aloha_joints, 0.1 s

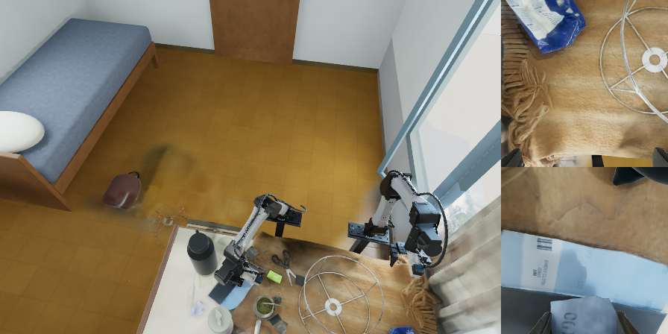R joints -23 122 102 -68 -14 -104, 405 -357 81, 14 19 -97, 98 -16 11, 46. L joints 13 76 97 -84 6 12, 270 275 305, 47 0 -88, 0 -100 -1, 93. Camera 787 -227 1500, -58 -13 -81, -22 97 0
[0.229, 1.322, 1.699, -1.462, 0.101, 0.205, 1.00, -0.396, 2.121, 1.787, -1.179, -0.237, -1.809, 0.49]

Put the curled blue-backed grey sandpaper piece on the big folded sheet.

[0.229, 1.322, 1.699, -1.462, 0.101, 0.205, 1.00, -0.429, 2.328, 2.077, -1.371, -0.213, -1.840, 0.48]
